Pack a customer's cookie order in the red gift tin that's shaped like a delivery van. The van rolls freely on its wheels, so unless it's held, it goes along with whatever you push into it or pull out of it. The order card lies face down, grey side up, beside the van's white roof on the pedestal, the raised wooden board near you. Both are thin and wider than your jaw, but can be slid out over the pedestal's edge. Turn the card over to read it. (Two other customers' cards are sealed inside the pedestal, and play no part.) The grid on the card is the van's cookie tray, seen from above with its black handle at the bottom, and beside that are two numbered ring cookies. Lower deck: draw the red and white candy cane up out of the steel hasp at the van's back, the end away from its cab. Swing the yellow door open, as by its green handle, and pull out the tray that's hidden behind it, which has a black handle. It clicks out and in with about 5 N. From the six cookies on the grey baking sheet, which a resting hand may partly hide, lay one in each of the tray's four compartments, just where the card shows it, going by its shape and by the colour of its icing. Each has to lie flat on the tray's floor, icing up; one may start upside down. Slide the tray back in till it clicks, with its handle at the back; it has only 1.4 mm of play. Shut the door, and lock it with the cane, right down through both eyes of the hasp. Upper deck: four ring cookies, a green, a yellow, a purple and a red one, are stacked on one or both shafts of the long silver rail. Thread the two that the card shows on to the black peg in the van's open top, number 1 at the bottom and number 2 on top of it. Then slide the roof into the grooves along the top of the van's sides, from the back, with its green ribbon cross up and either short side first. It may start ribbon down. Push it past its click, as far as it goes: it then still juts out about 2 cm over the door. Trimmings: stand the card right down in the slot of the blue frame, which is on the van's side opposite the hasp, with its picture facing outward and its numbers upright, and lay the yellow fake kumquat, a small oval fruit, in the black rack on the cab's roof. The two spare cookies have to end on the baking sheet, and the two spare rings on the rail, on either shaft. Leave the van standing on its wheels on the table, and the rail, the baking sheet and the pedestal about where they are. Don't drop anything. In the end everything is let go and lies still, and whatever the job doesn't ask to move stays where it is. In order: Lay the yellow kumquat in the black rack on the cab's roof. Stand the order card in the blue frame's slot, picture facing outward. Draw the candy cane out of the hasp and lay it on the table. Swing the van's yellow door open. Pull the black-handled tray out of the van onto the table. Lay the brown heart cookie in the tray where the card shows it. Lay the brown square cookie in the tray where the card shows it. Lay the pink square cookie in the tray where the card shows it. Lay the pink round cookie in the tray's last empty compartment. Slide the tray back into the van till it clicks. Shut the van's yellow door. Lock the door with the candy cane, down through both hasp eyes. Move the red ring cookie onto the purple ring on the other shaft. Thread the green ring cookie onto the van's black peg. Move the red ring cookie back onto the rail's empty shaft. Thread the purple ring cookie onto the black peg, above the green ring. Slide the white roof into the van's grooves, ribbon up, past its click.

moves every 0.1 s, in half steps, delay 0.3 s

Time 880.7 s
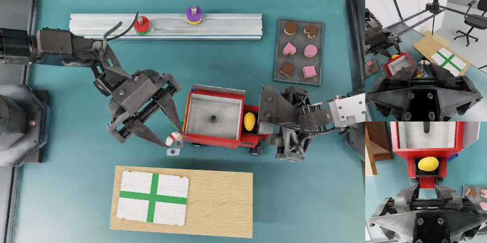C577 R538694289459591506514500599040 L488659278563549439428505430034

L439524473533474490490
L431524470535476496490
R513500499 L425520469534480503490
R524500496 L420520466532486509490
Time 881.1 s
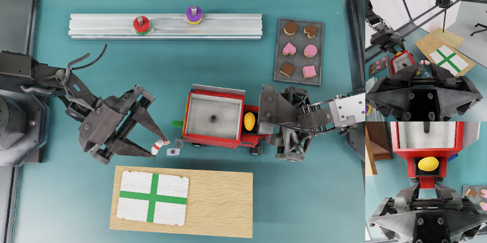C577 R538694289459591506514500599040 L481661274575550457440523423034

R525500497 L441514477523490508490
R528500497 L441512477525492513490
R532500494 L434514477525492521490
R528500494 L441512474520496517490
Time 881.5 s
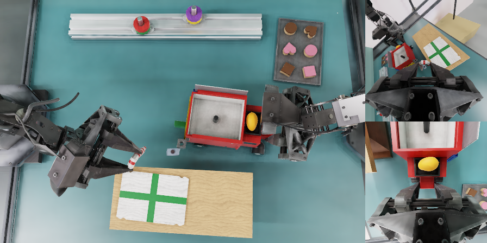C577 R540694289459591506513500599040 L469664268578557476448538423034

R529500495 L443510471520498520490
R535500494 L441508474524496525490
R527500496 L438506470528498530490
R514500497 L439506469527498532490
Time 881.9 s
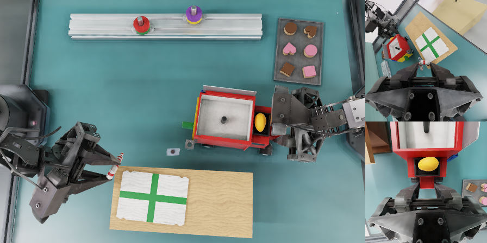C577 R544694288459591506514500599040 L458666264572568487447542427034

R507502497 L448510474529498533490
R504502498 L453514477529500533490
L457516478528502534490
L462518478528502534490
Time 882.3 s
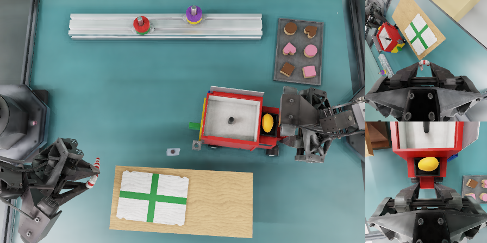C577 R548694288459591506514500599040 L447668260558581500440543432034

L464522482528504534490
L467524481526506533490
L469526482525506535490
L470528483525508535490
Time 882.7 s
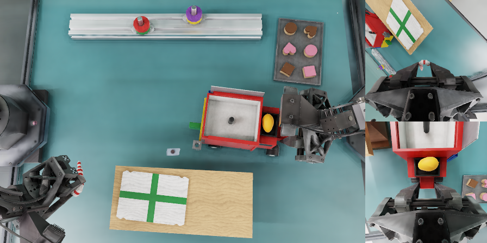C577 R548694288459591506514500599040 L439671257539591514431539439034

L472534484524510537490
L474536486522510536490
L475538487521510535490
L474538486520512536490
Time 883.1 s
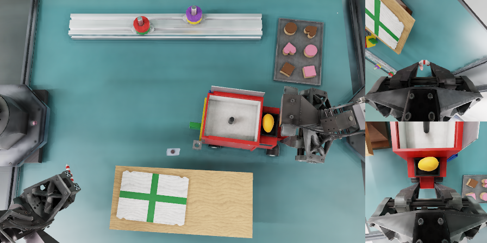C577 R548694288459591506514500599040 L433677254519594526421531448034

L475540487519512538490
L475542487516512539490
L478546490513510535490
L483544494512506526490
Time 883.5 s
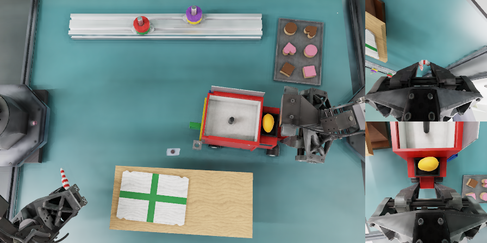C577 R548694288459591506514500599040 L428684252500593537412517456034

L489540495509504520490
L494528498506504513490
L498522499505502508490
L502520501
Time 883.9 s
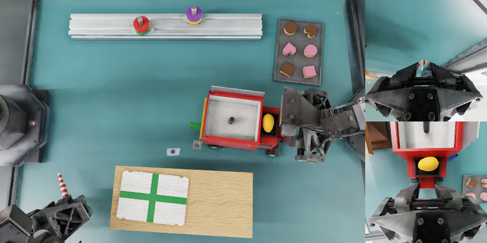C577 R548694288459591506514500599040 L424692250484589544408502461034

L503518502
L505518503
L504516505
L503518507
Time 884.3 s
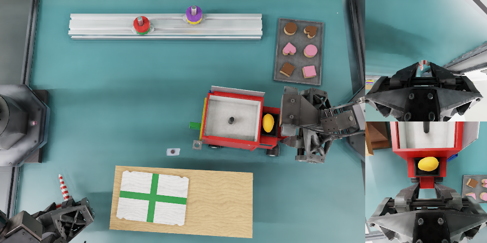C577 R548694288459591506514500599040 L423697249480587545407498462034

L501516506
L500510507
L502504508
L502502508
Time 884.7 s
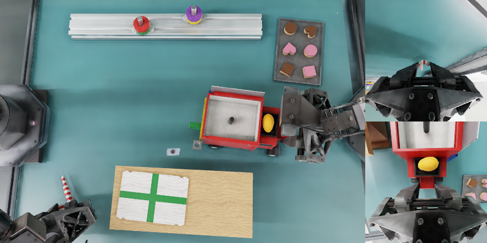C577 R548694288459591506514500599040 L423700248480587545407498462034

L502502508
L501500510
L500500507
L500500507
L500500507
L498500506
L500500504
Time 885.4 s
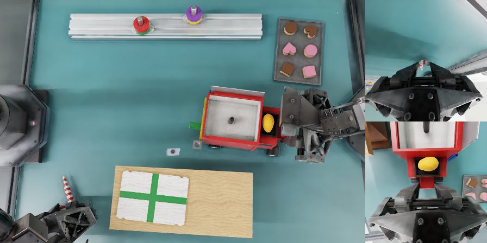C577 R548694288459591506514500599040 L423700248480587545407498462034

hold
hold
hold
L500506500
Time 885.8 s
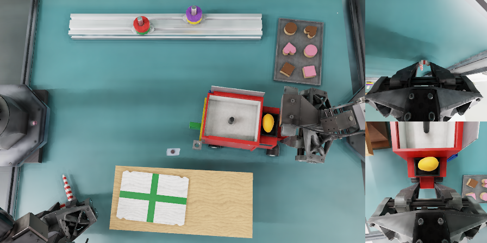C577 R548694288459591506514500599040 L423700249480587546407499462034

L500512500
L500510500
L500506500
L500502500499500502518
L500502500499500502518
L500502500499500502514
hold
